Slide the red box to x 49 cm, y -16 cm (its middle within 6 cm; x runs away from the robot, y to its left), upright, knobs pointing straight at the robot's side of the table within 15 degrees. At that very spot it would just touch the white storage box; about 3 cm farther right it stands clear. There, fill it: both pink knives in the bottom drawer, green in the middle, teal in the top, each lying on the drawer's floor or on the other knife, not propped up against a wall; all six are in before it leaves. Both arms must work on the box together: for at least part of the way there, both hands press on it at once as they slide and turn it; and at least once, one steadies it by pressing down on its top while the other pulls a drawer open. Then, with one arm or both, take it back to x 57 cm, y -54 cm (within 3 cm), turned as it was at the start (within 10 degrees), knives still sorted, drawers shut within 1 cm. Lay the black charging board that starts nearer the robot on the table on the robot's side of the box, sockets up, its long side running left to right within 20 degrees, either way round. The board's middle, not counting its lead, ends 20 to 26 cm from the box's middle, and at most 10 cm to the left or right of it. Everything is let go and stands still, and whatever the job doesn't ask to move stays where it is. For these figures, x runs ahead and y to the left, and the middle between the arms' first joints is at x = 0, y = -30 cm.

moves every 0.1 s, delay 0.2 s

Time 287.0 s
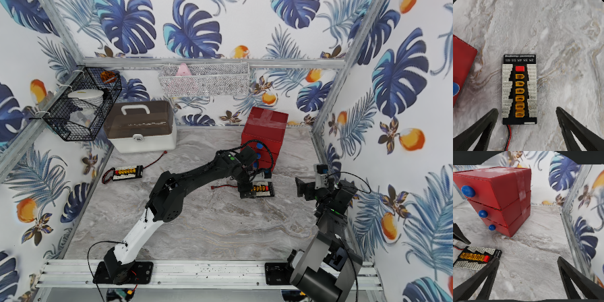C551 R583684366492542590599498510092 L530702358548588500507496400092

L491491499
L491500499
L492499500
L492499500
L493499500
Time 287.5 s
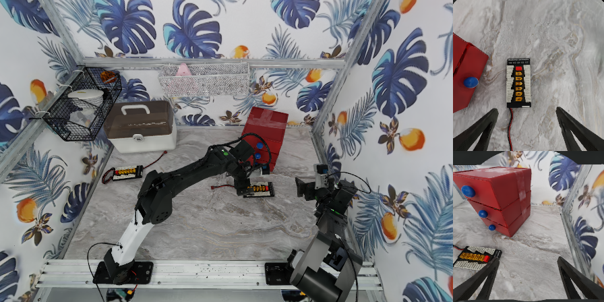C551 R583684366492542590599498510092 L528692356550586501506498400092

L493498500
L493497501
L493497501
L493497501
L494497501
L494497501
L494497501
L494497501
L494497501
L494497501
L496497500
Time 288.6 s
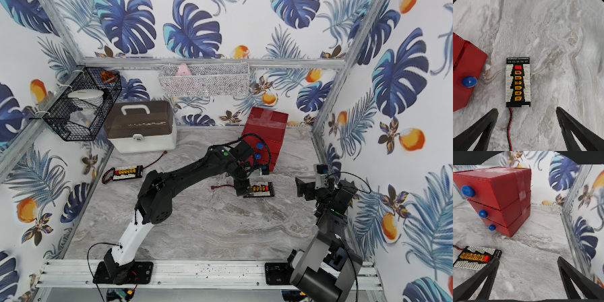C551 R583684366492542590599498510092 L527692356550587500506497400092

L497496499
L498496499
L498496499
L498496499
L498495499
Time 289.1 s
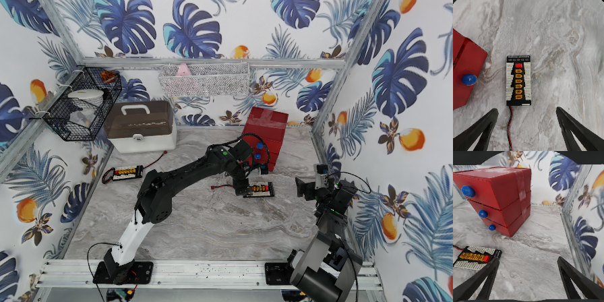C551 R583684366492542590599498510092 L527693356550587500506496400092

L498495499
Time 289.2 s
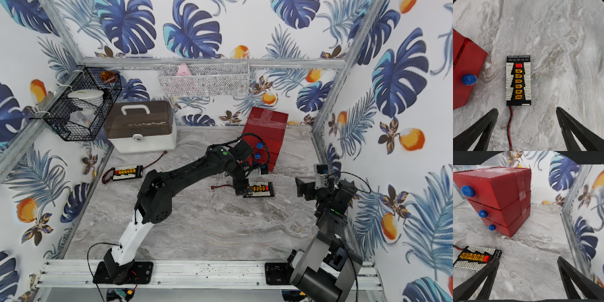C551 R583684366492542590599498510092 L527693356550587500506496400092

done
